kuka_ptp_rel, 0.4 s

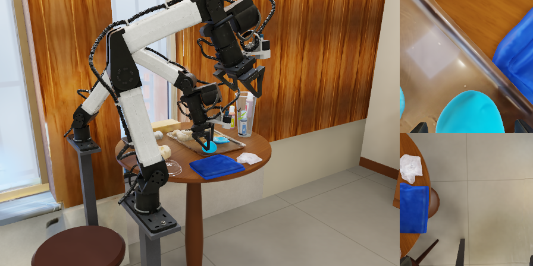R joints -13 76 98 -83 -6 -11, 275 -357 314, 49 -1 -87, -1 -100 1, 94. L joints -43 129 101 -43 0 0, 374 -35 39, 24 -22 -95, -68 -73 0, 71. Camera -335 -1098 518, 50 80 -32, 85 -53 0

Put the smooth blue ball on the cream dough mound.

L: PTP_REL {A1 0.00, A2 0.06, A3 0.09, A4 -0.04, A5 0.00, A6 0.00}
L: GRIP(70.2)
